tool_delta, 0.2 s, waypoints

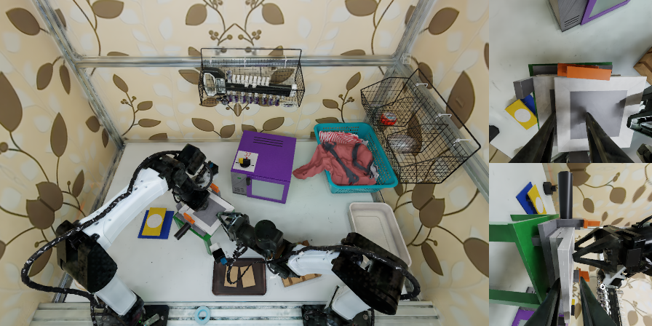R -83 732 373, -80 10 59, -8 -99 6, 25. L -152 722 421, 18 97 15, 80 -6 -60, 40. Camera 907, -1 78 63, 100 1 0

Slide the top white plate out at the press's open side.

R500500501500500500499 L491504445502501498499
